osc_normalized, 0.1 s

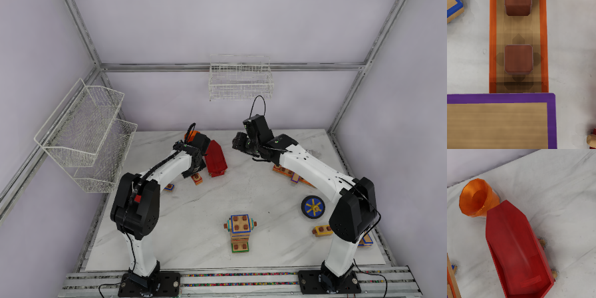R 440 -17 241, 68 32 -66, -4 -88 -47, 55. L 414 193 108, 42 20 -88, 52 -85 6, 31. Camera -127 62 878, 65 -1 -76, -2 -100 0

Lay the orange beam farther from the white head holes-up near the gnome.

[-0.034, 0.016, 0.006, 0.071, 0.016, -0.015, -0.18, -0.009, -0.022, 0.096, -0.073, -0.027, 0.017, 1.00]
